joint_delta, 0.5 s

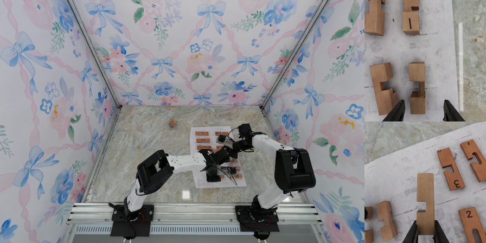R joints 6 95 57 -40 -41 -63, 300 -166 72, 8 66 -75, 96 -26 -13, 18. L joints -65 117 84 -37 9 27, 171 -122 40, 0 -37 -93, -100 5 -2, 46. Camera -123 67 879, 63 0 -78, 0 -100 1

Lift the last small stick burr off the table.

R505561480475568264496 L570370486434520475519
